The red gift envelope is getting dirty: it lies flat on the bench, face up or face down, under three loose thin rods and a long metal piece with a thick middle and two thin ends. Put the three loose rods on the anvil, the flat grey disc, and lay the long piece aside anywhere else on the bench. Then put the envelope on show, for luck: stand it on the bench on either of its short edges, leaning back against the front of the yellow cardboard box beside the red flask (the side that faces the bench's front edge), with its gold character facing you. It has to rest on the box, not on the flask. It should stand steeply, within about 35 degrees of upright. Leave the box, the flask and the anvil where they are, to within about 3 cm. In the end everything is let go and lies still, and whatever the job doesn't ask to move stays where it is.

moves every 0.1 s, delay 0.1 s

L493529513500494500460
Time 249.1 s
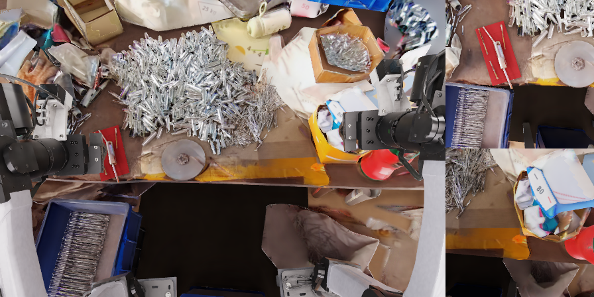C567 R569634315499588548600498506092 L430637305500590544600498504092

L485557525499489500460
L478578536500484500463
L473575547505481502483
L472570556508479503491
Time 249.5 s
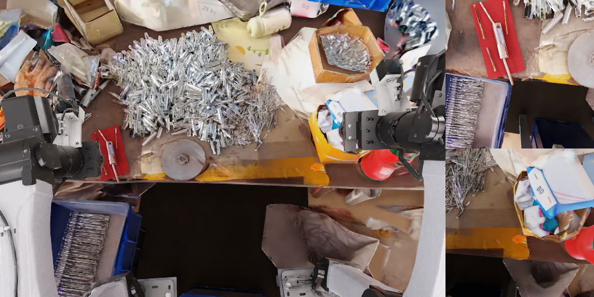C567 R569634315499588548600498506092 L427662309498594534599496516036

L471570560509479504500
L474562558510484504500
L477553554511490504500
L481540549511494503500
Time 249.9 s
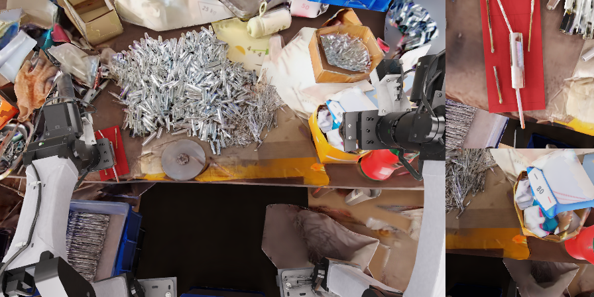C567 R569634315499588548600498506092 L421685320492594532596498530036

L483533544510496503500
L487524535508497503500
L490519526506498502500
L493510517505498502500
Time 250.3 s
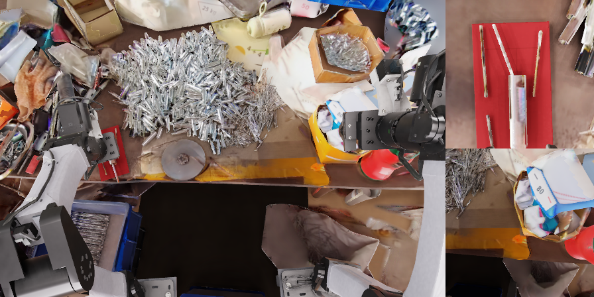C567 R569634315499588548600498506092 L418697330490592537595498531036

L495504510504498501500
L496502506503498501500
L497502504
L497503502
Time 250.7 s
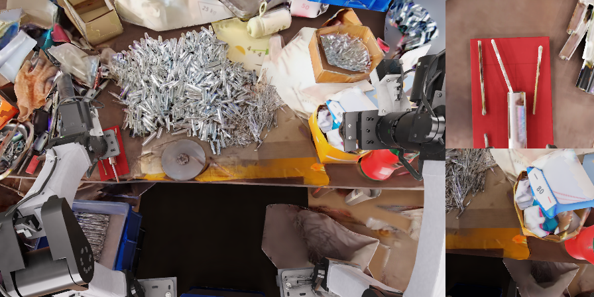C567 R569634315499588548600498506092 L417698333489591540595498531036

L497503502
L498503501
L498503501
L498502500
